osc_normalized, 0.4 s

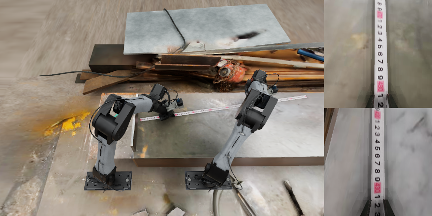R 417 -571 15, 5 -58 -82, -99 -16 4, 15. L 340 -78 15, 7 -63 -78, -99 -16 3, 15. Camera -97 -7 871, 49 -1 -87, -1 -100 1

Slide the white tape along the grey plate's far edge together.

[0.064, -0.016, 0.010, -0.003, 0.000, -0.079, 1.00, 0.204, -0.011, 0.022, -0.007, 0.003, -0.094, 0.81]
